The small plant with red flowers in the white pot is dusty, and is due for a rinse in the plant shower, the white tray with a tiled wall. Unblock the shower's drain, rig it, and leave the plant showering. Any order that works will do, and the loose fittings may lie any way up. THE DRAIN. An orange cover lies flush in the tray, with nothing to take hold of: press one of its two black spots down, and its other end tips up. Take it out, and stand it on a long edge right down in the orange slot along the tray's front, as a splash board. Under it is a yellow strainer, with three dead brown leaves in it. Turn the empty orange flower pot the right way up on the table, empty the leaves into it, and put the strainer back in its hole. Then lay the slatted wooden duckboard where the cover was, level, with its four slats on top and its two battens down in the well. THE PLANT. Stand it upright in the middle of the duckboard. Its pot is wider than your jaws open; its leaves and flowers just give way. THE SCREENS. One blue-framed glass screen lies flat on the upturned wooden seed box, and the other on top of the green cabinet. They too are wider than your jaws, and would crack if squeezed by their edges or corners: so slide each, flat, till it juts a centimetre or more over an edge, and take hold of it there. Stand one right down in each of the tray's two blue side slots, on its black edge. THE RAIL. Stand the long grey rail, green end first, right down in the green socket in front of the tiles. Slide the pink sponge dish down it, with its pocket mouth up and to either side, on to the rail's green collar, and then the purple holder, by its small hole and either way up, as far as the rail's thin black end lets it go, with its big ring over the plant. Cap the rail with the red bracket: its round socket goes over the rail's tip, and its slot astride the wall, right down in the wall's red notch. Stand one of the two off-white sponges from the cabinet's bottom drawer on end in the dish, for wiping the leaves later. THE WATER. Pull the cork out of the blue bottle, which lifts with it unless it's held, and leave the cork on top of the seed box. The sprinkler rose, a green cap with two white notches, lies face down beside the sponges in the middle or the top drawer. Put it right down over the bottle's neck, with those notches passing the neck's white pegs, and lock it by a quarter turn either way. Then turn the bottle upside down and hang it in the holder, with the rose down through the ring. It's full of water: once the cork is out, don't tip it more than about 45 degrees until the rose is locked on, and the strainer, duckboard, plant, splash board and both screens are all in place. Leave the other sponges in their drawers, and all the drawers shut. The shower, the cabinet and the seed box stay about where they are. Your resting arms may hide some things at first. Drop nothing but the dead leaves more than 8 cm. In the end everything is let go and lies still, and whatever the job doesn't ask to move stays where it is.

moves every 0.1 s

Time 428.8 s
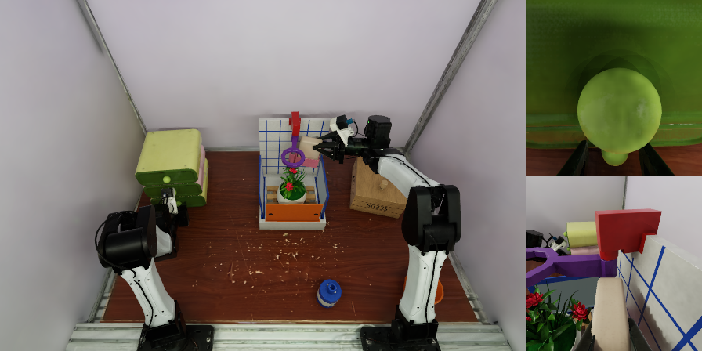C551 R541654416404510525525495597022 L421708393493543590600503506044

R499504497499503498500
R499504497499503498500
R499504497
R498503498
R499503499
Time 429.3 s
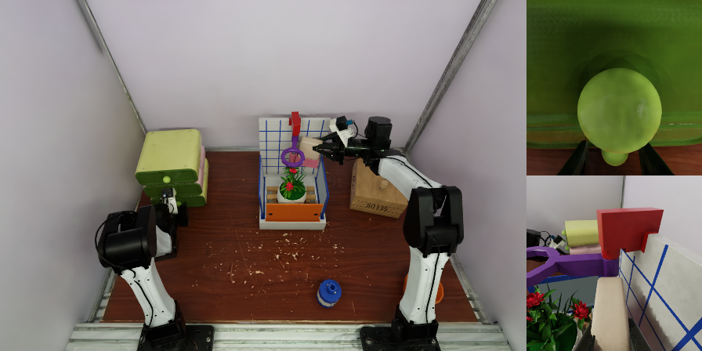C551 R541654415404511527527495596022 L421708393493543590600503506044

R499503500
R499503500
R499503500
R499503499
R499503499
R499502499
R499502500
R499502500
R499502500
R500502500
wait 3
R500501500499499500522 L500500485
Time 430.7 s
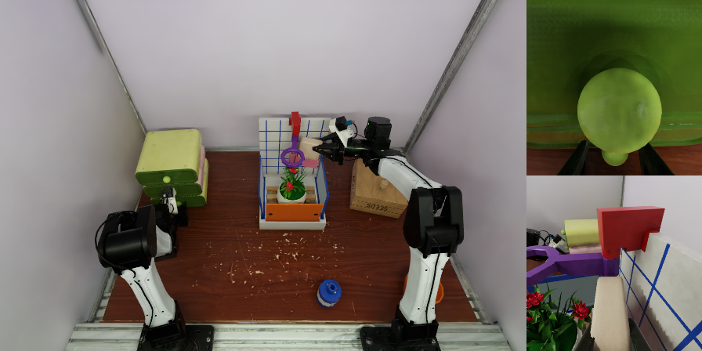C551 R541654415405512527527495596022 L421708393493543590600503506044

R500501500500499500522 L501501471
R514498496501499500512 L503490468
R530494494503499500500 L502479474
R531493493504499500500 L502477486500501499500
R536484487505501501500 L503477488
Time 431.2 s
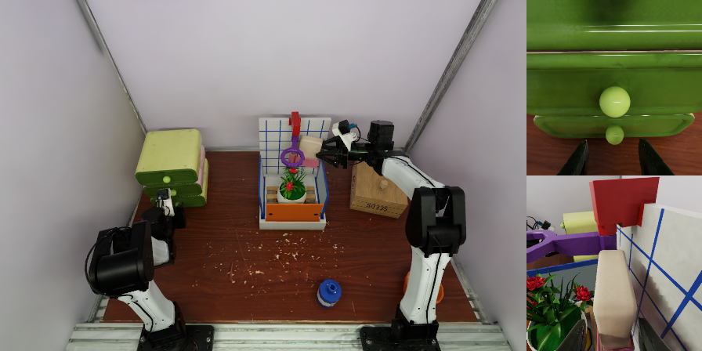C551 R547660414405516528529501596044 L421696387492537592600504507044

R535474481507502501500 L504484485495501497500
R529466478508502500500 L503488485493501497500
R525458474510505499500 L502481489496501497500
R523459470509508497500 L501479494497501497500
R524465468507512496500 L500474497499501497500
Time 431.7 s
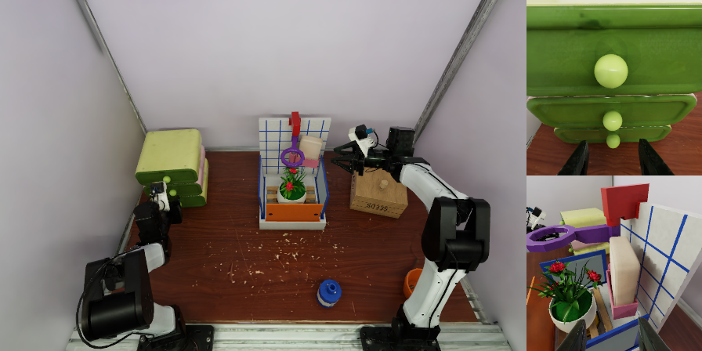C551 R557656405408519535536502593044 L422682384492534594600504507044

R520470479507511497500 L500482498499500497500
R520474479507512497500 L500481497501500498500
R521478476505514497500 L500479497502500498500
R523479470504517498500 L499470499504501499500
R520473479507514498500 L499473500504501500500
